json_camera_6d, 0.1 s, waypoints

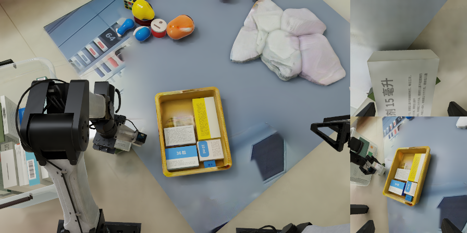R 342 20 669, -68 -23 69, 73 -16 67, 70. L -200 74 949, -1 39 92, -25 89 -38, 77. Camera 971, 1 -34 -94
{"right": {"position": [0.342, 0.020, 0.669], "rotation": [0.039, -0.960, -0.277, 0.728, -0.163, 0.666], "gripper": 0.070}, "left": {"position": [-0.200, 0.074, 0.949], "rotation": [0.969, 0.229, -0.088, -0.245, 0.893, -0.377], "gripper": 0.077}}

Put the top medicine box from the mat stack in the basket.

{"right": {"position": [0.342, 0.019, 0.668], "rotation": [0.040, -0.960, -0.278, 0.724, -0.163, 0.670], "gripper": 0.070}, "left": {"position": [-0.197, 0.073, 0.959], "rotation": [0.970, 0.223, -0.100, -0.244, 0.903, -0.354], "gripper": 0.067}}
